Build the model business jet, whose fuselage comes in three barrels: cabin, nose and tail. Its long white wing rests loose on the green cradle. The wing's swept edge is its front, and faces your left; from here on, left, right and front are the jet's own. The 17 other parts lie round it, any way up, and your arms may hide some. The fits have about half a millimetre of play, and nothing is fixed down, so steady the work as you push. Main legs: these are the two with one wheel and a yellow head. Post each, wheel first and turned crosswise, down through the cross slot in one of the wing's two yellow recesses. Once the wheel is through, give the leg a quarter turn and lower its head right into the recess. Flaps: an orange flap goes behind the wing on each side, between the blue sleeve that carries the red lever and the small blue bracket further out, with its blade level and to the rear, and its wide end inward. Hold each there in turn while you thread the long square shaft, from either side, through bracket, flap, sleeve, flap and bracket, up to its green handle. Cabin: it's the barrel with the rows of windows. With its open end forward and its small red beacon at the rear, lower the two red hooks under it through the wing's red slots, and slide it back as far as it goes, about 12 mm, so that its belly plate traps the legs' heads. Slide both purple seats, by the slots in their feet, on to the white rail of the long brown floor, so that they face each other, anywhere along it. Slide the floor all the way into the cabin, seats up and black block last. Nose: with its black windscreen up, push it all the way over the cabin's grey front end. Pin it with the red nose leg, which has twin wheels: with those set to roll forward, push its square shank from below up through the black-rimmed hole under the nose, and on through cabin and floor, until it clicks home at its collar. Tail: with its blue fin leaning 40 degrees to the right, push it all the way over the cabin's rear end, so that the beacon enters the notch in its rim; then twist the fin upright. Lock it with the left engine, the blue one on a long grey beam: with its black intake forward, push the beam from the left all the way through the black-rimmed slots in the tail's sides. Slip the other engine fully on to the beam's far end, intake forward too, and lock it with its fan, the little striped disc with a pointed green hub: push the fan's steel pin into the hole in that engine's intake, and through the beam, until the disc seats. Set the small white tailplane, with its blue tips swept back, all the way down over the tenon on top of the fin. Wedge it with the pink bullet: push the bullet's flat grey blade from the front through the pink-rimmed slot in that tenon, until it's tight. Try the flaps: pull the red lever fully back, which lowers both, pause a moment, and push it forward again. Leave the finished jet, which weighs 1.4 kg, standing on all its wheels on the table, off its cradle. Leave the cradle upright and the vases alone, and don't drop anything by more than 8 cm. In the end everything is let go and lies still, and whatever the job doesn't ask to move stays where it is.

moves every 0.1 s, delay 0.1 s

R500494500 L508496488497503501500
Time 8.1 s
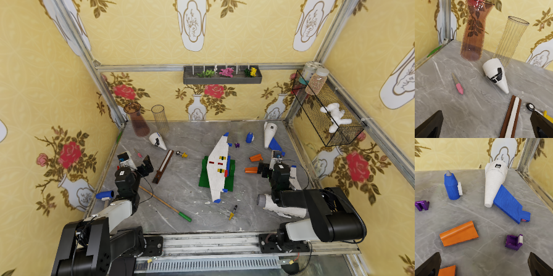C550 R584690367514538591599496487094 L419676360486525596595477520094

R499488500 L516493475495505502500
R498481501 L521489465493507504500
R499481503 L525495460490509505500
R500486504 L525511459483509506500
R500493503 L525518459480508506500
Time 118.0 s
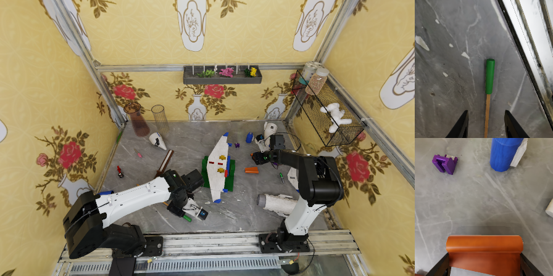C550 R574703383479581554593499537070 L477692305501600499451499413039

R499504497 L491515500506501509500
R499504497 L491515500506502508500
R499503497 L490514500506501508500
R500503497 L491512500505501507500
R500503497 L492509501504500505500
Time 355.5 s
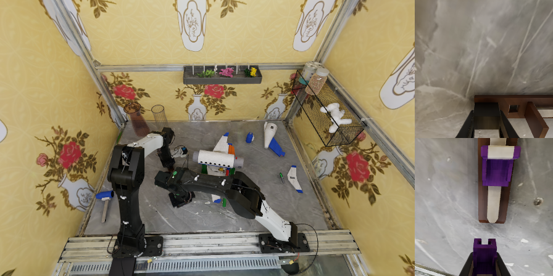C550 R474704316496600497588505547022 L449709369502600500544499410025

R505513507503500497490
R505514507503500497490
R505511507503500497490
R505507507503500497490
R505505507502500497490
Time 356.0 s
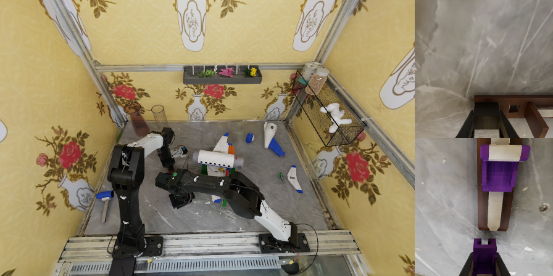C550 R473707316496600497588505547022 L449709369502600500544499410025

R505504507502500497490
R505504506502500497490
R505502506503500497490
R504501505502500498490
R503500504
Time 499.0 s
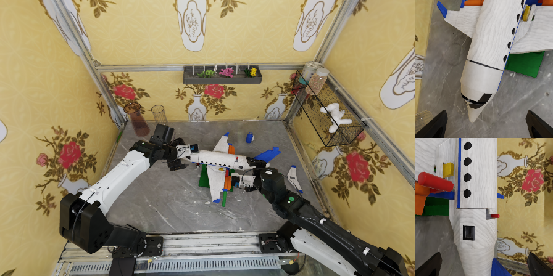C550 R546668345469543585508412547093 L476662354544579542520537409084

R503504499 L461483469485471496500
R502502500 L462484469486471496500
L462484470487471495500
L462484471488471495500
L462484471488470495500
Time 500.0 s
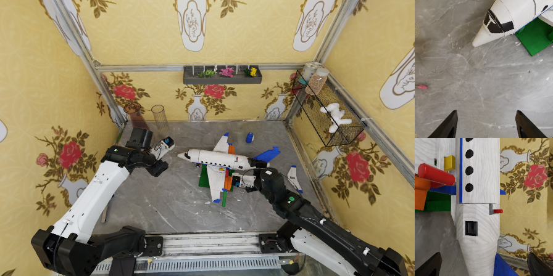C550 R547669345471544585508413548093 L452658343520588544574516434062

L478485479496481496500
L484486481497486496500
L486486482498488496500
L487486483498489497500
L487486483499489497500
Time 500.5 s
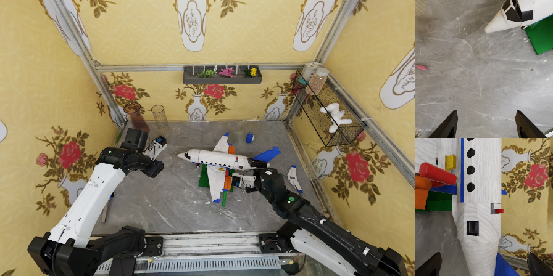C550 R548670344471544585508413548093 L447658340514589543584512447062

L487486483499489497500
L487486483499489496500
L487487483499489496500
L490488484499491497500
L493488484499494497500
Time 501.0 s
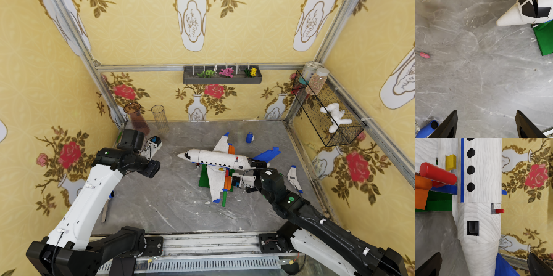C550 R548670344471544585508413548093 L443657339511590543589510456062

L495488485500496498500
L496488486500497498500
L496487486500498498500
L497487486500498497500
L497488488501498498500
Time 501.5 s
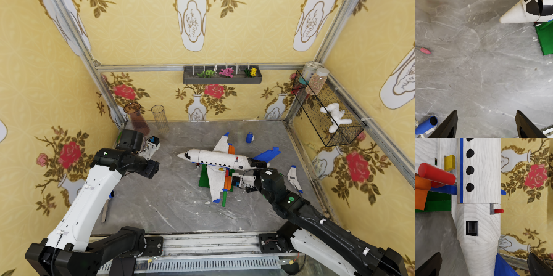C550 R548669344471544585508413548093 L442656337510590543591510459062

L500493492
L501499495
L502502499
L502502500
L502501501
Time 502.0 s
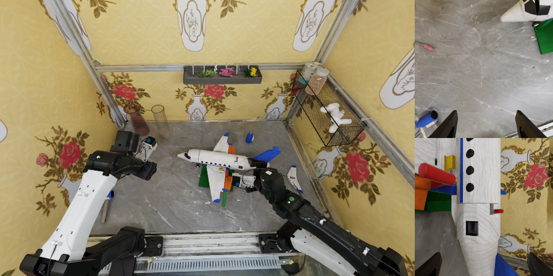C550 R548669344471544585508413548093 L442654335510589544591509460062

L502501502
L502501502
L501501502
hold
hold
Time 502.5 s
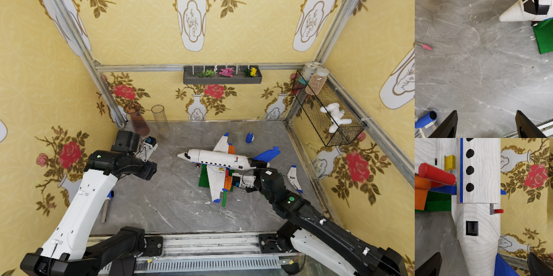C550 R548669344471544585508413548093 L442654335511590543591509460062

L491500498499492499500
L482501495498484498500
L474503491497477498500
L470504488496474498500
L468506486496472499500
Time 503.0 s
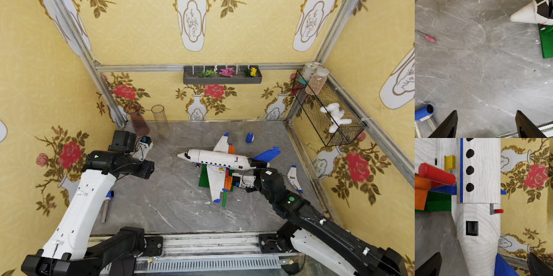C550 R548669344471544585508413548093 L437654334507590543597504475062

L467509484495471500500
L467513484495471500500
L467514484495470500500
L467515485495470500500
L468515486496470500500
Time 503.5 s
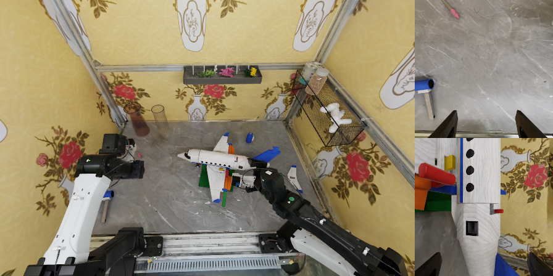C550 R548669344471544585508413548093 L427656331495591540599500510062

L469517486496470501500
L469517486497470501500
L470517488498470502500
L469517490500470502500
L470517493501470503500
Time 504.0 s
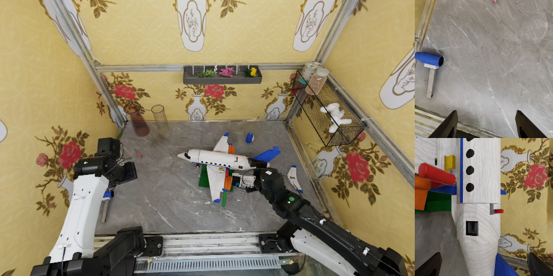C550 R548669344471544585508413548093 L417662327485593532590499544062

L470518494502470503500
L470518495502470503500
L470520496502469504500
L471521497502469504500
L472524497502469504500
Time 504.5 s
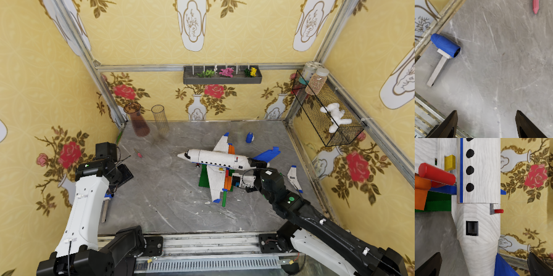C550 R548669344471544585508413548093 L409669326474593527569498572062

L471525497502469505500
L472526498502469505500
L472527499503469506500
L473528499503469506500
L473528499504469507500
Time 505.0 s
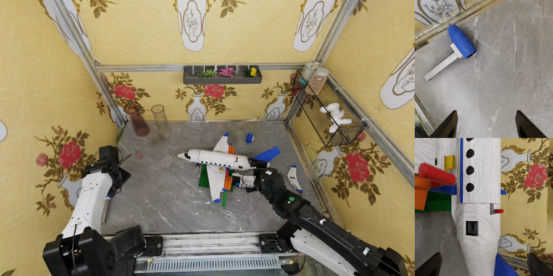C550 R548669344471544585508413548093 L402679327466592518540497592062

L474528500504469508500
L476528500504470508500
L478525500504473508500
L480521498504476508500
L484513496502483507500
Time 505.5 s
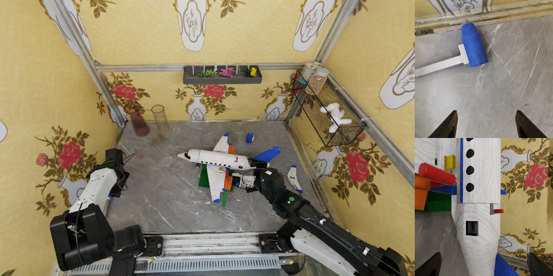C550 R548669344471544585508413548093 L396690329458590510509493599062

L485511495501486507500
L487511493500487506500
L488513492498488506500
L489513490497489506500
L489512490497490506500
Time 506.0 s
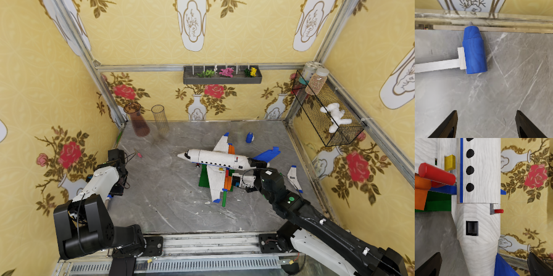C550 R548669344471544585508413548093 L394693331455589508496489599062

L489512489497490505500
L490512489497491505500
L491509488497493505500
L492507488496495505500
L493504488496496505500
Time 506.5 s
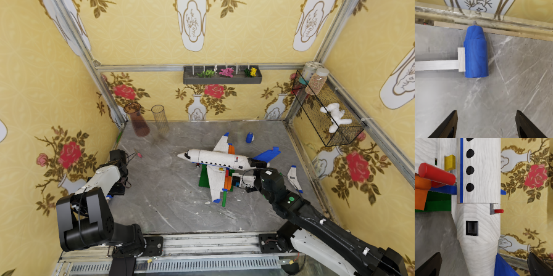C550 R548669344471544585508413548093 L392696332453588506489487598062

L493504487495497504500
L494504486494497504500
L494504486494498504500
L495504488495498503500
L497503490496499502500
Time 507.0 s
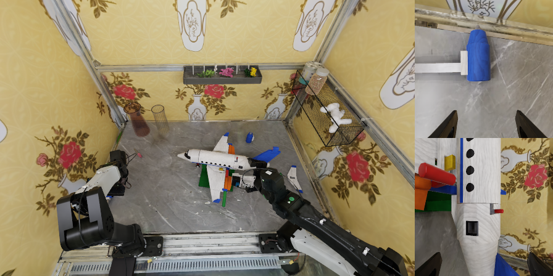C550 R548669344471544585508413548093 L391697330451587504487488598062

L499501494497499501500
L500500497
L501500498
hold
hold
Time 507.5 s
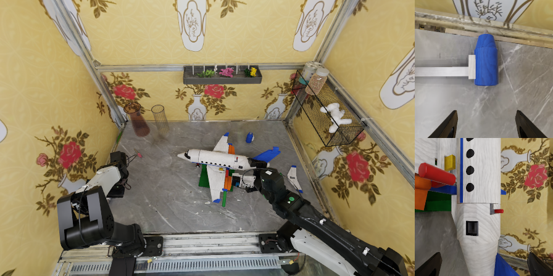C550 R548669344471544585508413548093 L390697329449586501486491599062

L501499502
L500499502
L500499502
L500499502
L500499502
L500499502
L500499502
L494510502
L490518503501500501500
L489522502
L490523501
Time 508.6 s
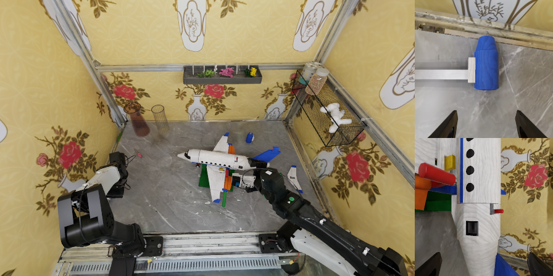C550 R548669344471544585508413548093 L388701328449586499484491598062

L490519503
L490516504
L491515503
L495511503
L496510502
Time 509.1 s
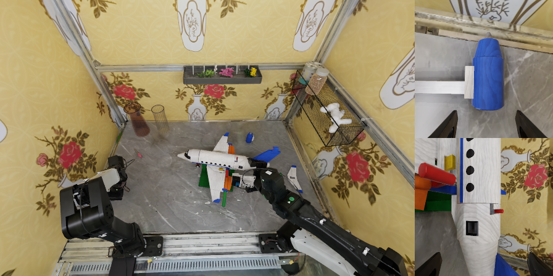C550 R548669344471544585508413548093 L385706329449586500484491598062

L497510501
L496512500
L497514499
L497513500
L499510500
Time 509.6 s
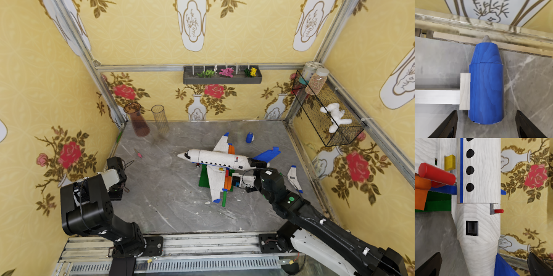C550 R548669344471544585508413548093 L383708329448585500484490598062

L500507500
L502506500
L502506499
L502506499500501499460
L502505499500501499460
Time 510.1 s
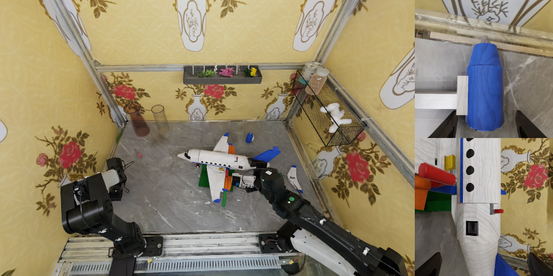C550 R548669344471544585508413548093 L383709329448585501485490598044

L501503500500501499478
L501503500500501499487
L501503500500501499487
L501503500500500499487
L501502500
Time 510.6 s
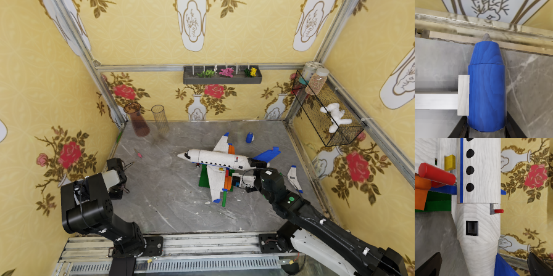C550 R548669344471544585508413548093 L383710329448585501486490598036

L501502500
L501502500
L501502500
L501502500
L501502500
L501502500
L501502500
L501502500
L501502500
L501502500
L501502500
L501502500
R499505507495500500500 L501502500
R498509514489501501500 L501502500
R495511519485502501500 L501502500
R491510521483501503500 L501502500
R490507517486500504500 L501502500
